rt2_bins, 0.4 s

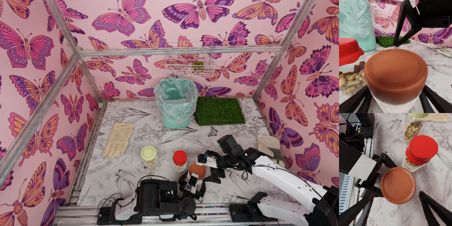R 165 -89 128, 3 66 -75, 100 -5 -1, 95. L 158 -56 62, 89 -45 -11, -45 -89 0, 84. Camera -109 66 893, 63 0 -77, -2 -100 -2

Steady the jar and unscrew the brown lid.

0 128 128 128 128 128 128 0 128 128 128 128 128 127 141
